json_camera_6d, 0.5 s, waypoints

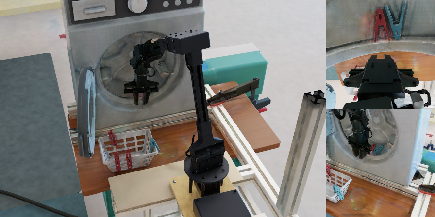R -65 -25 1282, -6 77 63, 98 -7 18, 15. Camera 915, 0 -77 -63
{"arm": {"position": [-0.065, -0.025, 1.282], "rotation": [-0.181, -0.629, 0.756, 0.981, -0.065, 0.180], "gripper": 0.015}}

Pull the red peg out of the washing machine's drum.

{"arm": {"position": [-0.072, -0.036, 1.297], "rotation": [-0.174, -0.686, 0.707, 0.982, -0.062, 0.181], "gripper": 0.014}}
